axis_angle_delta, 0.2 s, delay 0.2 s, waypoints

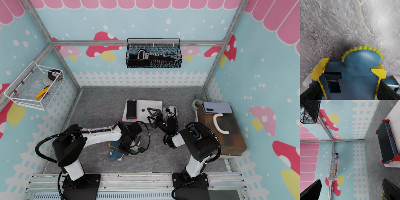R 353 -72 172, 70 72 0, 0 0 -100, 99. L 188 59 30, 3 -1 -100, -91 42 -3, 80. Camera -115 -71 896, 63 -1 -78, -1 -100 1

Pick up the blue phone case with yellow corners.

right position: 0.0 0.0 0.0; rotation: 0.81 -0.05 0.59 0.3; gripper: 10.0
left position: 0.2 0.0 5.1; rotation: -0.45 0.23 0.86 8.5; gripper: 7.3
